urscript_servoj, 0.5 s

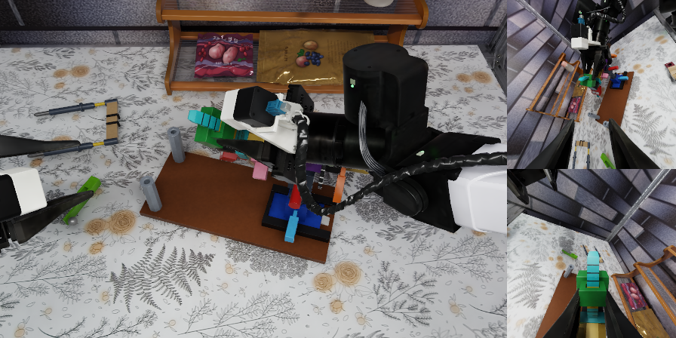R joints 36 83 49 17 -31 -39, 300 20 219, 36 89 -27, 86 -20 47, 30. L joints 4 39 41 -34 58 74, 207 177 262, 51 -81 -29, -69 -19 -69, 50. Camera -30 4 590, 59 -2 -81, -2 -100 1
servoj([0.6333, 1.4535, 0.8511, 0.2926, -0.5429, -0.6831]) # right
rq_move(174) # right
servoj([0.0686, 0.6846, 0.7142, -0.5850, 1.0050, 1.2835]) # left
rq_move(122) # left

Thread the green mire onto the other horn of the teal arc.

servoj([0.6131, 1.4735, 0.8227, 0.3587, -0.5783, -0.6640]) # right
rq_move(181) # right
